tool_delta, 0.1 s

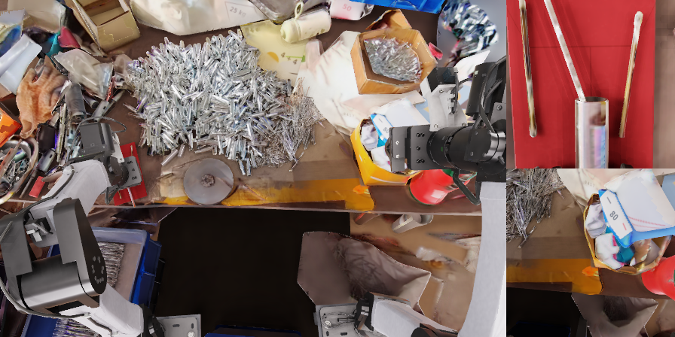R 278 525 263, -1 88 48, 100 -2 5, 92. L -327 824 322, -10 95 31, 95 0 32, 36. Camera 841, 0 92 39, 100 0 0

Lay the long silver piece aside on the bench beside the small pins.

L495499507501497500464
